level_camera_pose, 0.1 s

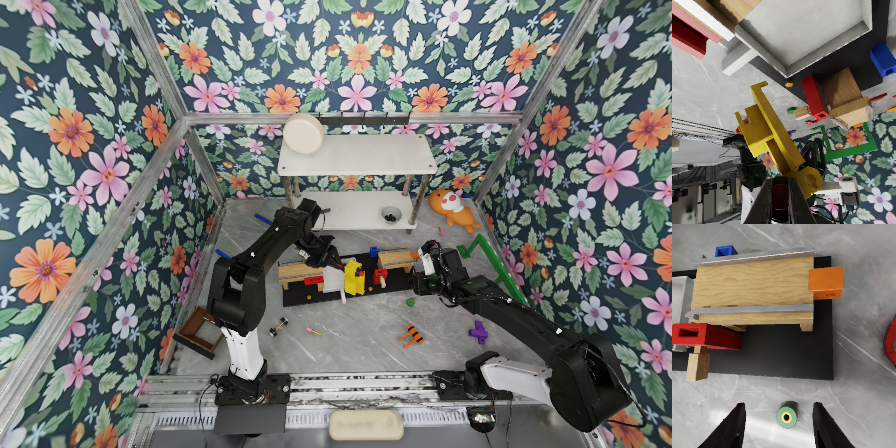R 265 801 414, -26 81 53, 96 19 18, 47. L 7 738 434, 65 75 -14, 42 -20 89, 13. Camera 908, 0 78 63, 100 0 0
R566700354474581553596519518047 L502685359565575486542480589013

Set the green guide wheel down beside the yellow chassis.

R576703349491591541599513495048 L502685359565575486542480588000
